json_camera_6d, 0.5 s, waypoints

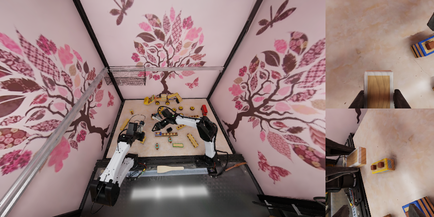R -72 186 821, -80 56 23, 29 3 96, 68. L -181 222 795, 20 15 97, 93 28 -24, 31. Camera 871, 0 -64 -77
{"right": {"position": [-0.072, 0.186, 0.821], "rotation": [-0.527, -0.829, 0.185, 0.294, 0.026, 0.956], "gripper": 0.068}, "left": {"position": [-0.181, 0.222, 0.795], "rotation": [0.309, -0.947, 0.084, 0.929, 0.282, -0.239], "gripper": 0.031}}

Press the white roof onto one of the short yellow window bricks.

{"right": {"position": [-0.071, 0.197, 0.824], "rotation": [-0.548, -0.817, 0.180, 0.237, 0.054, 0.970], "gripper": 0.067}, "left": {"position": [-0.185, 0.254, 0.808], "rotation": [0.290, -0.947, 0.139, 0.943, 0.258, -0.212], "gripper": 0.000}}
